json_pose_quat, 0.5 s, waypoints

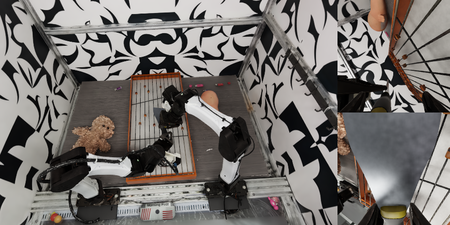R 277 -24 176, -3 45 -89, 14 -88 -45, 39. L 225 -31 150, 83 -43 -35, -10 50 -86, 72. Camera -187 -31 980, 56 -2 -83, -6 -100 -1
{"right": {"position": [0.277, -0.024, 0.176], "rotation": [0.231, -0.970, -0.070, -0.004], "gripper": 0.039}, "left": {"position": [0.225, -0.031, 0.150], "rotation": [0.388, -0.274, 0.775, -0.416], "gripper": 0.072}}

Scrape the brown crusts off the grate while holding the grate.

{"right": {"rotation": [0.232, -0.970, -0.070, -0.004], "gripper": 0.029}, "left": {"position": [0.229, -0.039, 0.164], "rotation": [0.387, -0.271, 0.767, -0.435], "gripper": 0.000}}
